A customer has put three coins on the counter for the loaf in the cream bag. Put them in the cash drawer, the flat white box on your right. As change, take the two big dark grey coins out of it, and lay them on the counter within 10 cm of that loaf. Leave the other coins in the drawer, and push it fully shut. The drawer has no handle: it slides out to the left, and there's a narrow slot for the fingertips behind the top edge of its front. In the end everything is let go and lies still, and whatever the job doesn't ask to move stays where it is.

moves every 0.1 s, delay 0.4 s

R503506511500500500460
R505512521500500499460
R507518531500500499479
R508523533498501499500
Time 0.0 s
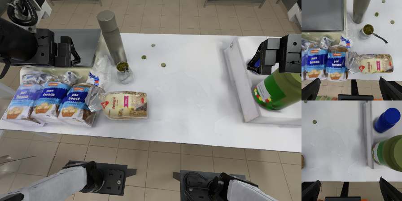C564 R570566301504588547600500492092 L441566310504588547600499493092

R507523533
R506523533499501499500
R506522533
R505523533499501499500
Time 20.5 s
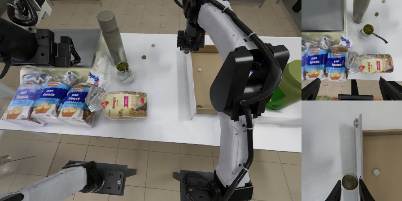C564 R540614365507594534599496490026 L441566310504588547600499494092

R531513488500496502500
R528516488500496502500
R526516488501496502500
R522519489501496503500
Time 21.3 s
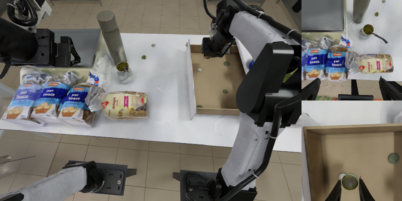C564 R565621362507593536599497490026 L441566310504588547600499494092

R503512493501497503500
R504512493500498503500
R503508492500498502500
R500508494
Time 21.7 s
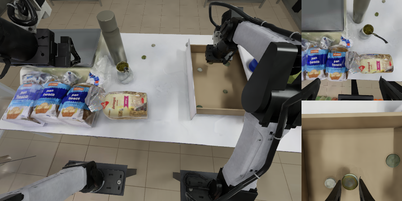C564 R570628361506593536600497491026 L441566310504588547600499494092

R498509493499498502500
R498510493499498503500
R498512494499499503500
R498513493499499503500
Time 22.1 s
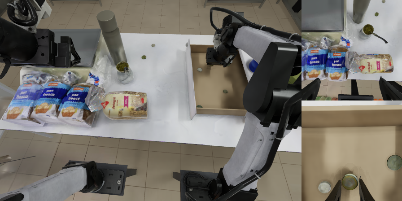C564 R571631361506593537600497491026 L441566310504588547600499494092

R498513493499499502500
R499514492498498502500
R498511492498498503514
R498510492498498503511
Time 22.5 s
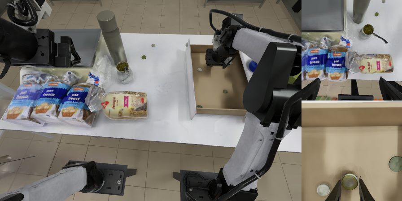C564 R571632361506592538600497492026 L441566310504588547600499494092

R498510492498499503505
R499510492498499502500
R499509492498499502500
R499509492498499502500
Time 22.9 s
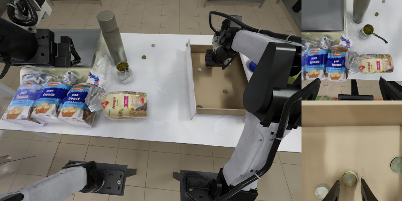C564 R571634361506592538600497492034 L441566310504588547600499494092

R499506494498499502500
R499502498
R499500499
hold
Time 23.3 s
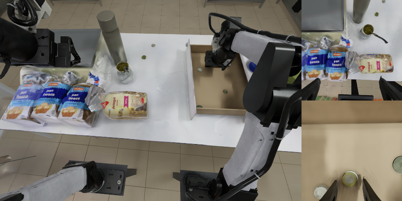C564 R571635360505593538600498492037 L441566310504588547600499494092

hold
hold
hold
R503488500501504500500
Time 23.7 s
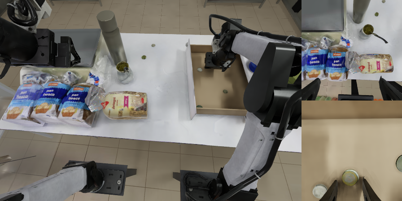C564 R571636359504593537600499492037 L441566310504588547600499494092

R506475501502508500500
R511471504503515500500
R516466511507521499500
R521465517510525498500
R523468516511528497500
R525470516511529496500
R525471516511530495500
